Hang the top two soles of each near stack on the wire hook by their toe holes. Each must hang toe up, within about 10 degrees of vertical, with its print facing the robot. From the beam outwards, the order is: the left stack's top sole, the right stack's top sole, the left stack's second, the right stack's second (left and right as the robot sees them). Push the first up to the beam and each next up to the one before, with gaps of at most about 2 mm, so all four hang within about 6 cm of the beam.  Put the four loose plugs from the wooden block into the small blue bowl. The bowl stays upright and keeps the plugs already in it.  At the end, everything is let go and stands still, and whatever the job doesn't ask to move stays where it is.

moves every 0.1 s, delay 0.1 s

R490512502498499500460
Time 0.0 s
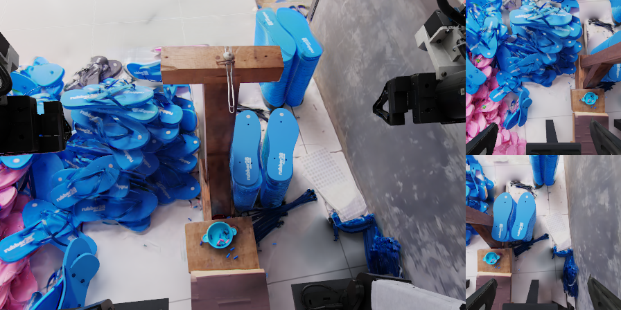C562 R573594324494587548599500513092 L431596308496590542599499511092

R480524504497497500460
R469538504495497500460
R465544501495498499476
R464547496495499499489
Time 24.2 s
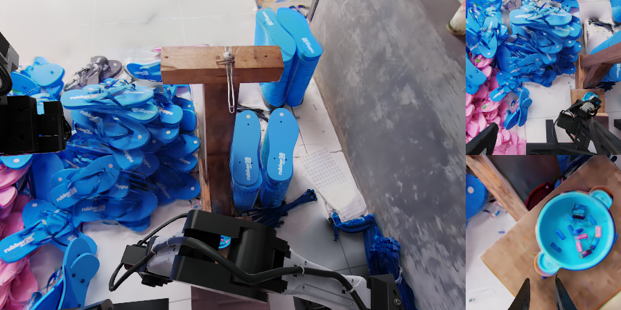C562 R488711291527587541583501445023 L431596308496590542599499511092

R504504505
R504502505
R504502505
R504502505
R504502505
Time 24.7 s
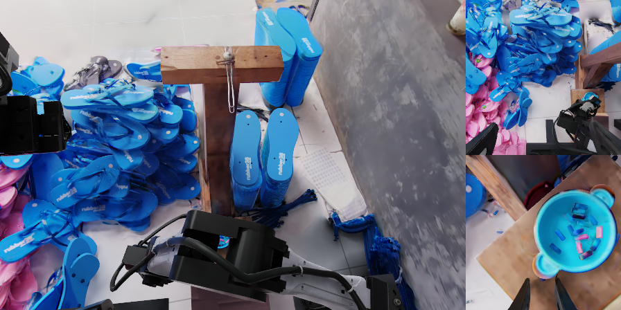C562 R488712291527587541583500445023 L431596308496590542599499511092

R504502504
R502501503
R502501502
R502501501
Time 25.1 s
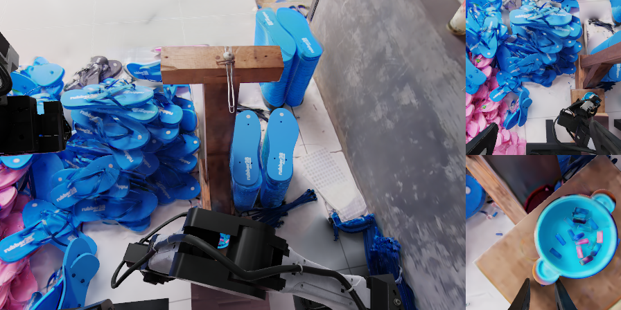C562 R488712292527587541584499446023 L431596308496590542599499511092

R502488501
R502475501
R499476499
R491478497501501504500
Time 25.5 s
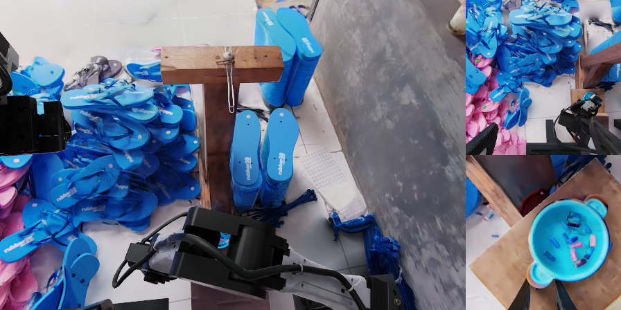C562 R491710292530586540584496446023 L431596308496590542599499511092

R486482495502500506500
R486485493502500505500
R486485493502501505500
R486485493502501505500
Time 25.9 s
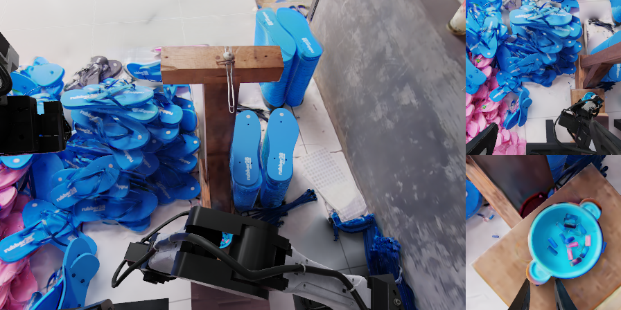C562 R490710291530586541584496446023 L431596308496590542599499511092

R486486496502501506500
R486486497502501506500
R487486497501501506500
R487486498501501506500
R487486498501501505500
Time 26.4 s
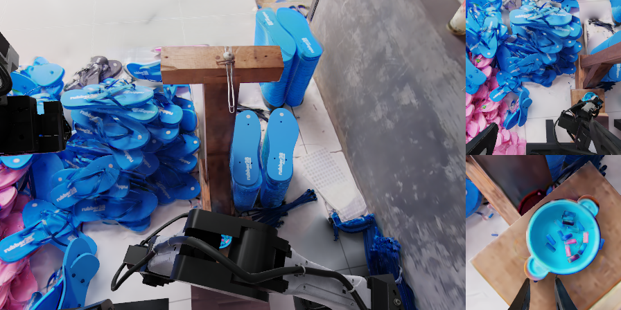C562 R489709290529587541584498446023 L431596308496590542599499511092

R488487498501501505500
R492491498501501503500
R495495499
R498498500
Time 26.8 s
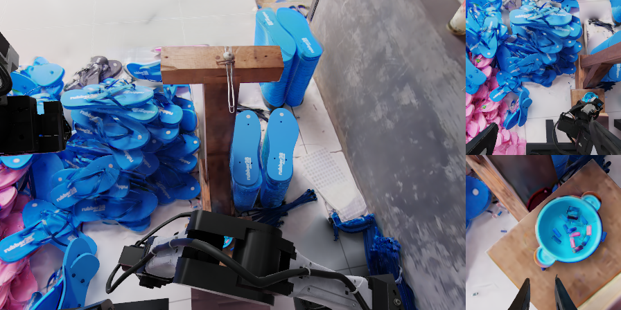C562 R487706290527587541583501445023 L431596308496590542599499511092

hold
hold
hold
R502505502
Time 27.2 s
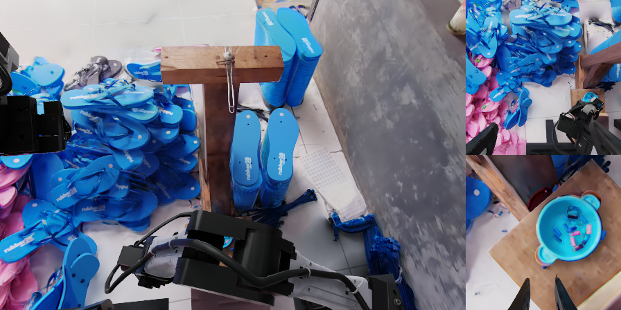C562 R487706290526587541583501445023 L431596308496590542599499511092

R504510503
R505511503500499498500
R508513504499499497500
R510515505499499496500
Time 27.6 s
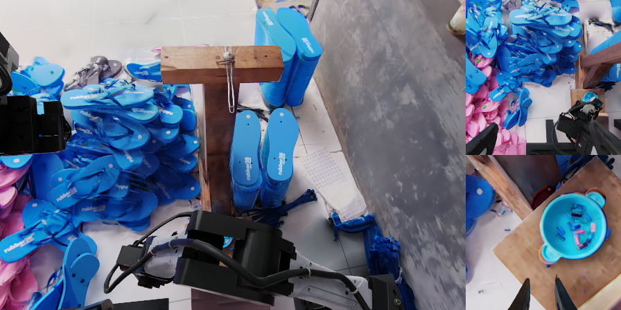C562 R486706290525587542583503445023 L431596308496590542599499511092

R511517506499499496500
R513519507499499495500
R515519507499499494500
R515520505499499494500
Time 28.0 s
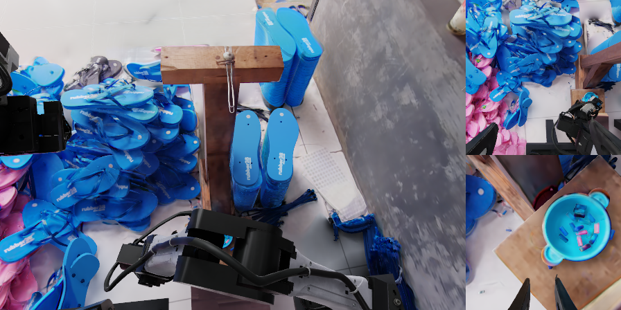C562 R486707291525587541583503445023 L431596308496590542599499511092

R513520504499499495500
R512519504499499495500
R513517503499499495500
R512516503499499495500
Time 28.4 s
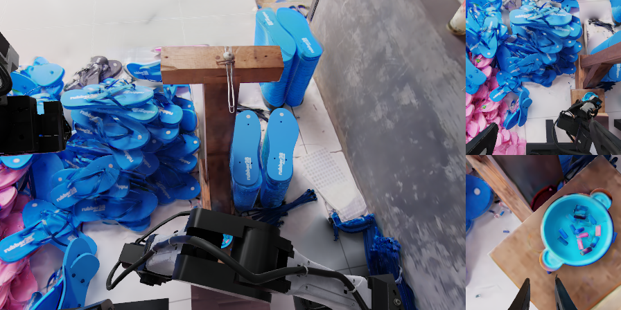C562 R486708291525587541583502445023 L431596308496590542599499511092

R512515503499499496500
R512515503499499496500
R513515503499499495500
R513512502499499495500
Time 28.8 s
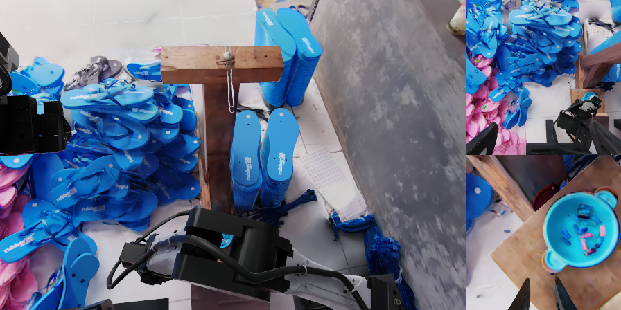C562 R487711292526587541583501445023 L431596308496590542599499511092

R508508501500499497500
R504503501
R504502500
R504502500
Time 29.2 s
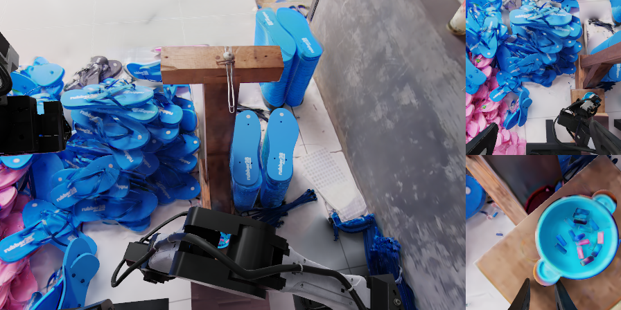C562 R488712292527587541584500445023 L431596308496590542599499511092

R504502500
R504502499
R504501499
R503501499
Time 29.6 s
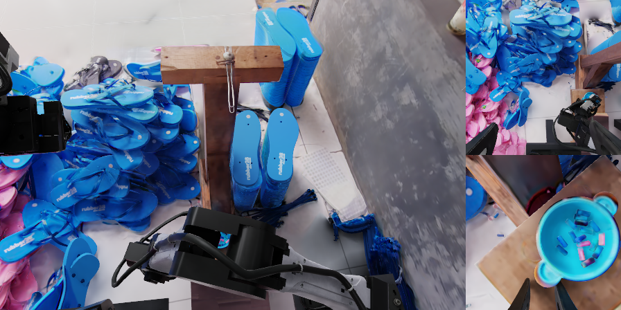C562 R488712292527587542584500446023 L431596308496590542599499511092

R503502498
R503488498
R503475498
R498476496
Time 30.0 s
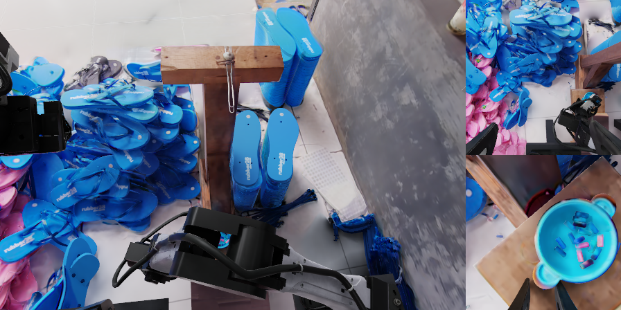C562 R492711292530586541584497446023 L431596308496590542599499511092

R486478496500501505500
R479481496501501507500
R479483494501501507500
R477484494501501508500
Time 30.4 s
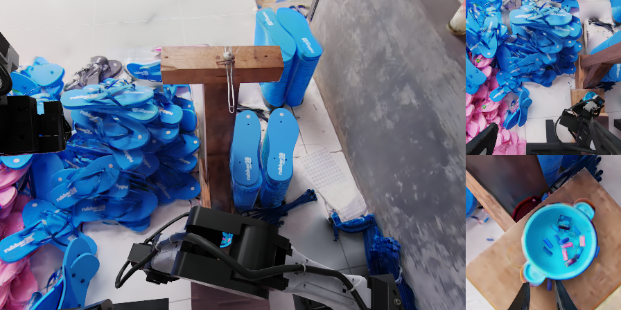C562 R493710291532586541584494446023 L431596308496590542599499511092

R476484495502501508500
R477484497501501508500
R479484498501501508500
R480484498501501507500
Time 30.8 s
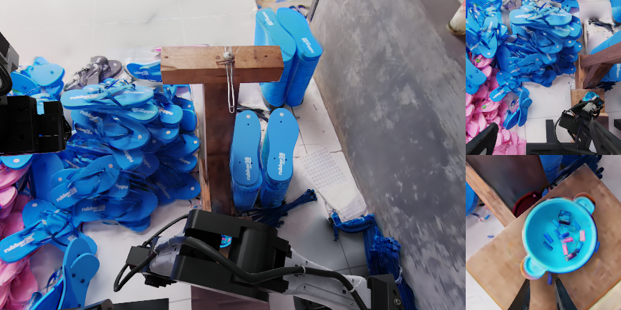C562 R492710290531586541584495446023 L431596308496590542599499511092

R481484499501501507500
R481484499502501507500
R482485499501501506500
R487489499501501505500
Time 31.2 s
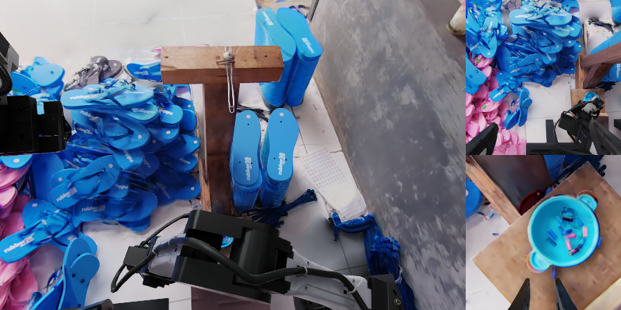C562 R488707290528587541584499446023 L431596308496590542599499511092

R494495500
hold
hold
R501501500
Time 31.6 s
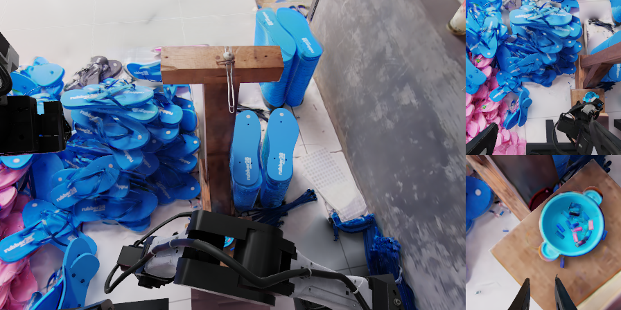C562 R487706290526587541583501445023 L431596308496590542599499511092

R501501500
hold
hold
R502501500
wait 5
R502501500
hold
hold
hold
R503505503500500498500
R506509505
R506512506500499497500
R509514506499499496500
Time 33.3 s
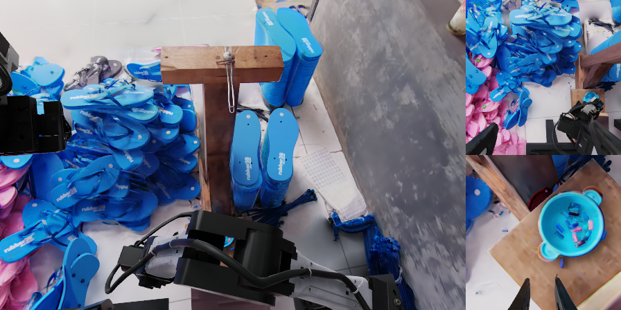C562 R486706290525587542583503445023 L431596308496590542599499511092

R512515507499499495500
R514517508499500494500
R515519508499499494500
R514518506499499494500
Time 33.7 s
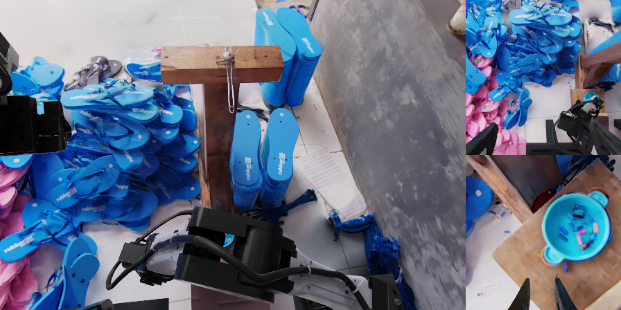C562 R487708292525588541583502445023 L431596308496590542599499511092

R512516504499499494500
R512517503500499495500
R510515503500499496500
R511513503500500495500
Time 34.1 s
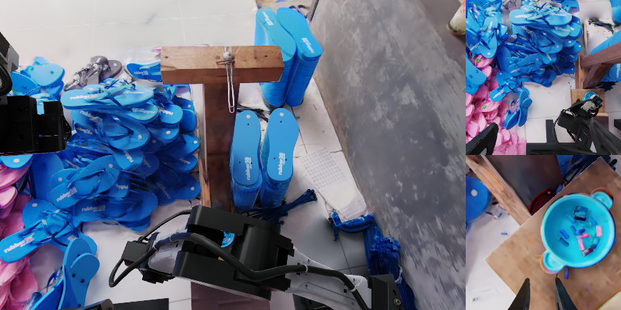C562 R487709292525588541583502445023 L431596308496590542599499511092

R512512503500500494500
R511512503500500495500
R510511503500500495500
R510510503500500496500
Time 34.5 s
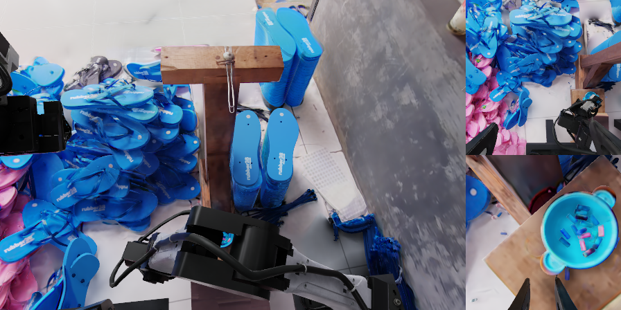C562 R488710292526587541583501445023 L431596308496590542599499511092

R507508503500499496500
R503504503
R501502502
R501502501
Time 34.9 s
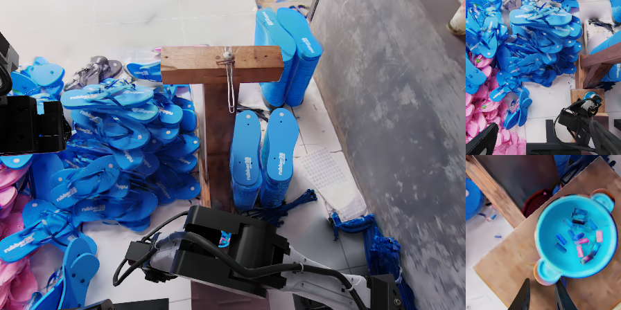C562 R489712293528587541584499445023 L431596308496590542599499511092

R502503501
R502502500
R502502500
R502502500
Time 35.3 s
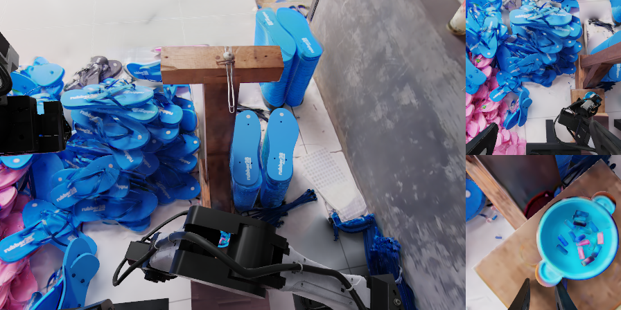C562 R489712293529586542584498446023 L431596308496590542599499511092

R502502499
R498495495
R496489491
R496484488
R493481487500501504500
R493482486500499506500
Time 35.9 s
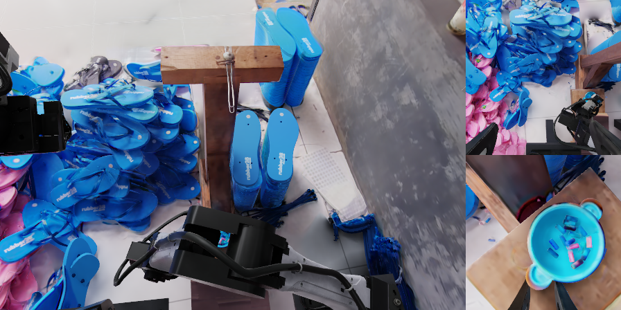C562 R492711292533585541584494446023 L431596308496590542599499511092

R495483487500497507500
R495484489501495507500
R494485491500494507500
R495485491500493506500
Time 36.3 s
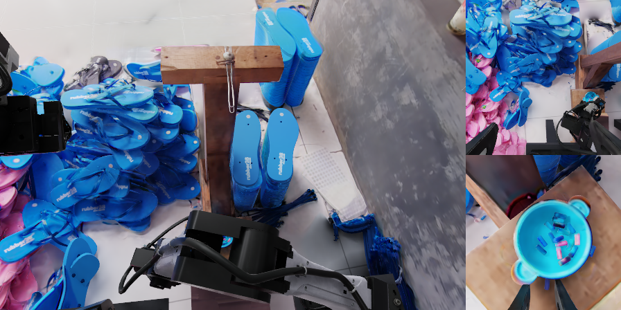C562 R495711289530586542586495448023 L431596308496590542599499511092

R494485492500493506500
R491484493501494506500
R489484495501496505500
R487484496501497505500
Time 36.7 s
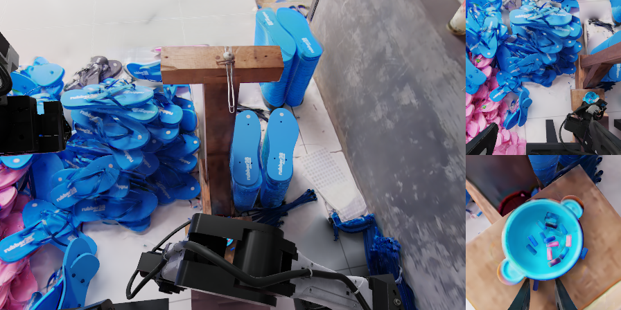C562 R497711288528586543588495452023 L431596308496590542599499511092

R486484497501498506500
R486484497501498506500
R486484497501498506500
R488486498501499505500
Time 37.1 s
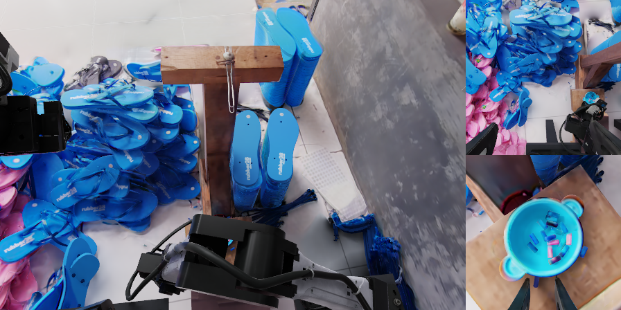C562 R495709288525587543588497453023 L431596308496590542599499511092

R494492498
R499498499
hold
hold
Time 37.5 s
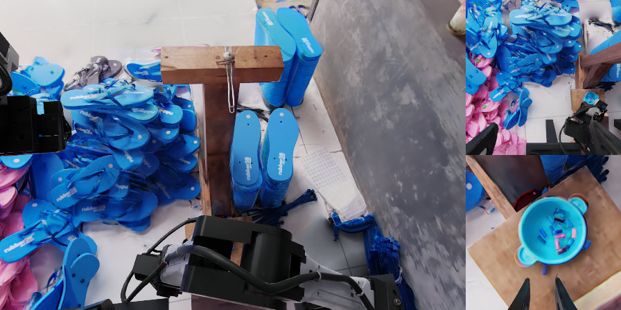C562 R493707287523587544589499454023 L431596308496590542599499511092

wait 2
R501502500
R502504500500500499500
R503506502
R504509504
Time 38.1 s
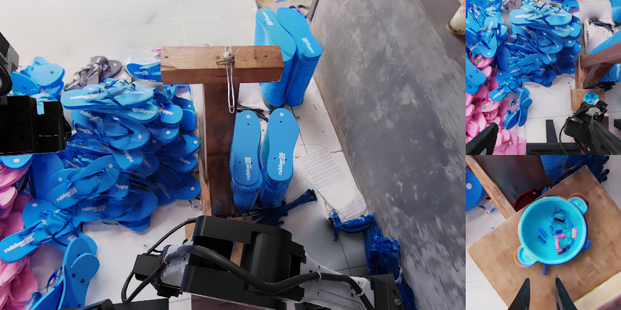C562 R493707287522587544589501454023 L431596308496590542599499511092

R505511505
R509513506500500497500
R511512504499500495500
R512514504499500495500
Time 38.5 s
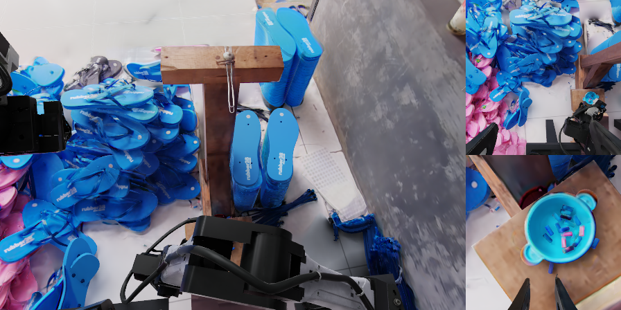C562 R491708288520587544589503455023 L431596308496590542599499511092

R511516504499500495500
R512515504499500495500
R512514503499500495500
R511512503500501496500
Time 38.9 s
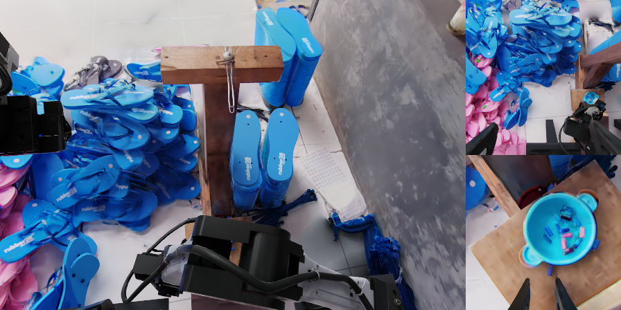C562 R492709288520587544589502455023 L431596308496590542599499511092

R511512503500501496500
R511512503500501495500
R512512503499501495500
R509509503500501497500
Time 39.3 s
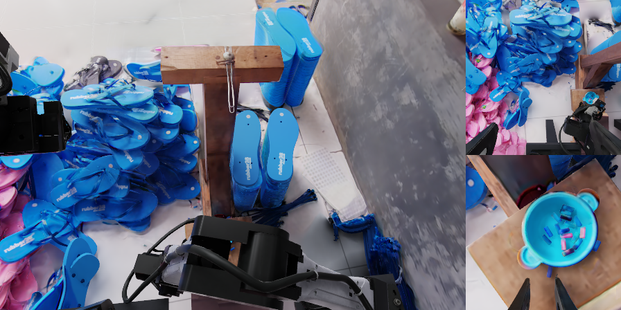C562 R494711288523587544589500454023 L431596308496590542599499511092

R503504503
R501501501
hold
hold
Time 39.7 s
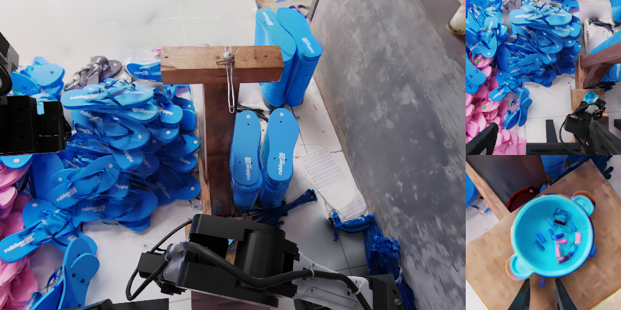C562 R494712288524587544589499454023 L431596308496590542599499511092

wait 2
R499500501500500500495
R499500500500500500495
R499500500500500500494
R498500501500500500494
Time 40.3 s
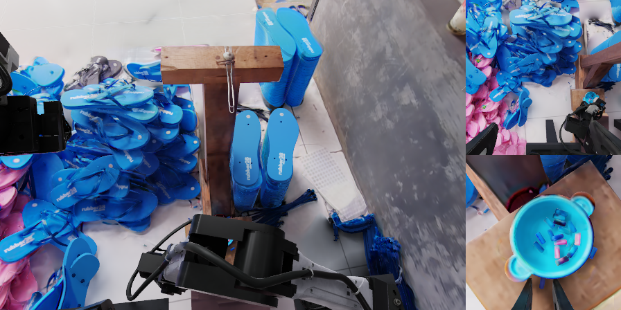C562 R495712289524587544589499454015 L431596308496590542599499511092

R498500501500500500494
R498500500500500500495
R499499500500500500495
R500500500500500500495
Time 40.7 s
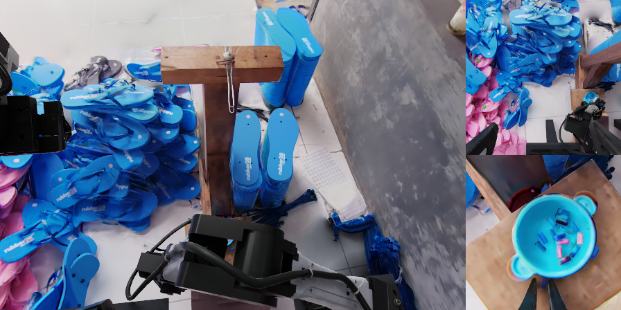C562 R494712289524587544589499454007 L431596308496590542599499511092

R500500500500500500495
R500500500500500500495
R500500500500500500495
R500500500500500500495
R498497498498500501507
R496494495497499502500
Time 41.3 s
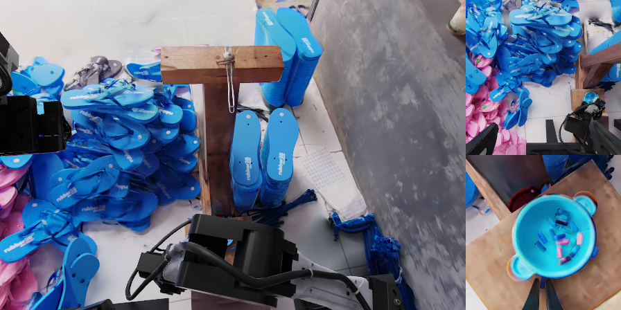C562 R494712289524587544589499454005 L431596308496590542599499511092

R495484494497499503500
R495473494496500503500
R496465496497498503500
R496463499497497504500
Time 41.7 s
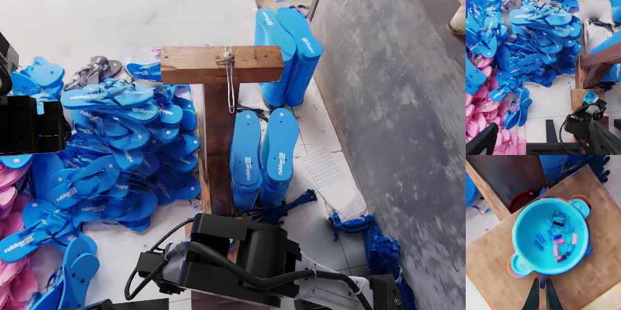C562 R494707288523587543589498455005 L431596308496590542599499511092

R503474504497492503500
R509485508497489501500
R512491511497486500500
R512491512498485499500
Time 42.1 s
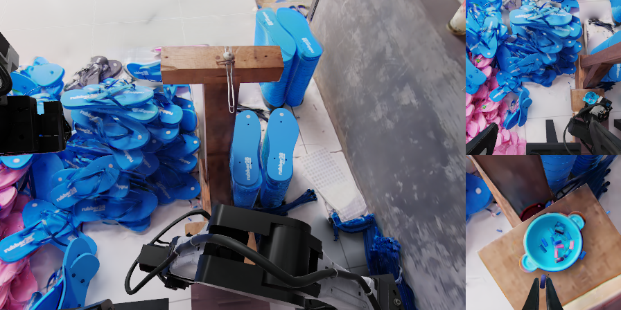C562 R496703291518588544593499462005 L431596308496590542599499511092

R511492513498483499500
R511494514499482499500
R512495513499482499500
R511495511499484498500
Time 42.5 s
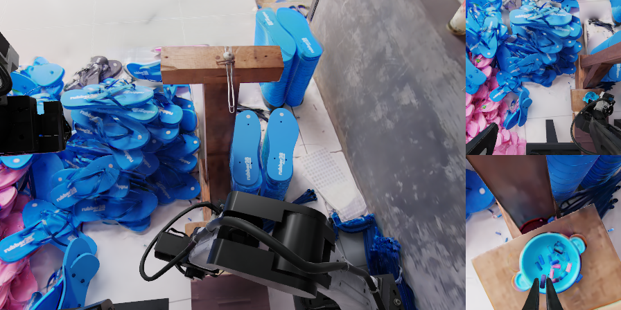C562 R500704296512589545597499476005 L431596308496590542599499511092

R508494509499486498500
R503496505499490499500
R500498502499493500500
R499500500499495502500
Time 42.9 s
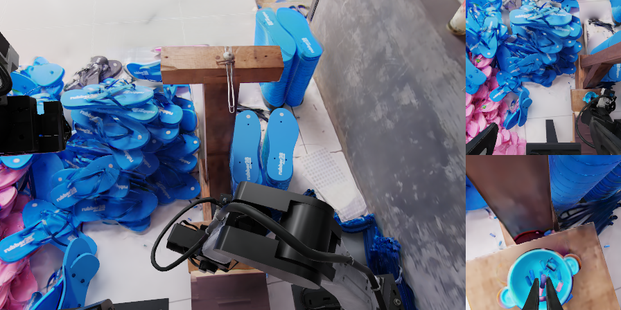C562 R502705300508588546599497487005 L431596308496590542599499511092

R501503499499496501500
R504506498498497500500
R504506497498498500500
R506506496497499499500
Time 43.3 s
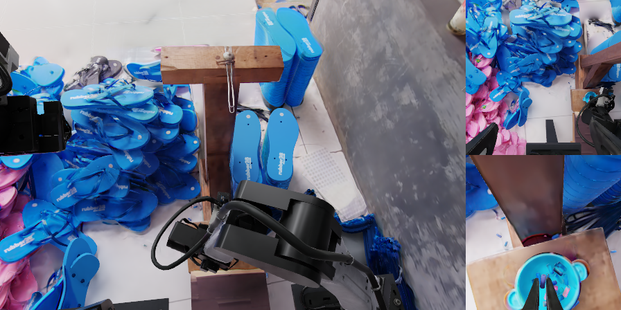C562 R501705301506588547599499490005 L431596308496590542599499511092

R507505495497499499500
R506504495
R505504494
R505503494
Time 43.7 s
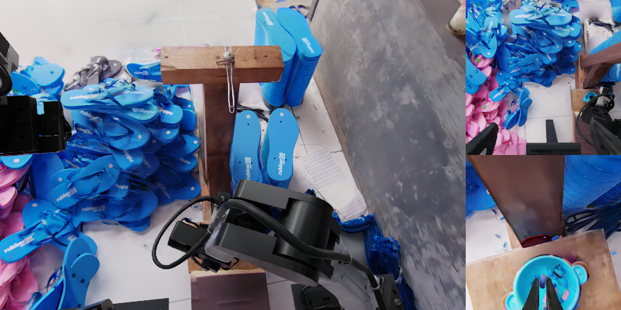C562 R501706301506588547599499490005 L431596308496590542599499511092

R503503495
R501501497
hold
hold
